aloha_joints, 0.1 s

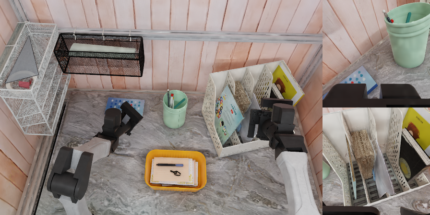R joints -1 72 72 -41 1 1, 342 -314 239, 76 -3 -65, -4 -100 0, 74. L joints -13 101 51 24 16 27, 460 173 93, 79 -46 -41, -59 -75 -30, 0. Camera -192 26 1134, 57 2 -82, 4 -100 0
[-0.223, 1.760, 0.897, 0.425, 0.281, 0.469, 0.00, -0.020, 1.265, 1.263, -0.708, 0.013, 0.010, 1.00]

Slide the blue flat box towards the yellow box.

[-0.155, 1.921, 1.036, 0.425, 0.083, 0.126, 0.00, -0.020, 1.265, 1.263, -0.708, 0.013, 0.010, 1.00]
